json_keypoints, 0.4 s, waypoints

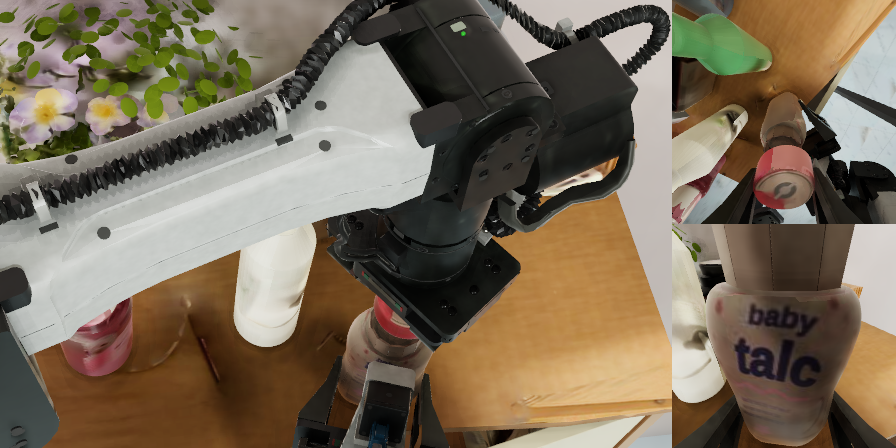R 296 10 40, 99 10 -10, 10 -99 -1, 64. L 299 9 177, 7 -2 -100, -47 -88 -2, 44. Camera -9 13 759, 51 9 -85, 29 -95 8
{"right": {"points": [177.6, -1.8, 51.8, 292.1, 52.3, 40.5, 300.7, -31.5, 39.9]}, "left": {"points": [289.7, 10.9, 296.6, 283.3, -19.7, 176.3, 313.8, 36.9, 177.5]}}

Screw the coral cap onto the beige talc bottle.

{"right": {"points": [177.6, -0.8, 52.9, 293.1, 44.4, 40.2, 299.7, -22.8, 40.3]}, "left": {"points": [292.4, 14.3, 276.4, 288.8, -16.3, 156.5, 317.8, 36.4, 157.3]}}
